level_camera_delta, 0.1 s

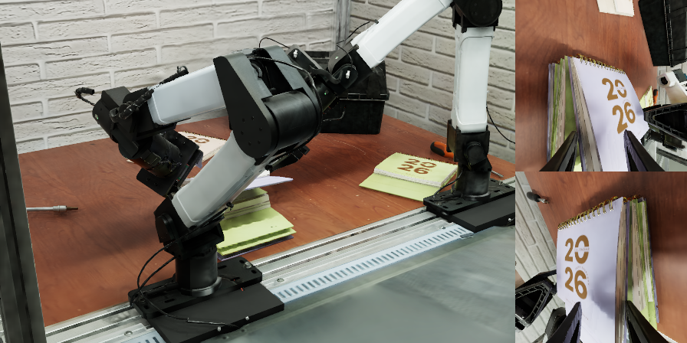R -1 460 1120, -66 69 -29, 67 72 17, 46. L -119 453 1046, 32 61 73, 54 -75 39, 46. Camera 563, 0 39 92, 100 -1 0

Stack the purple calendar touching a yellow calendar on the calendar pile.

R480478494499500513499 L515493499506505493499
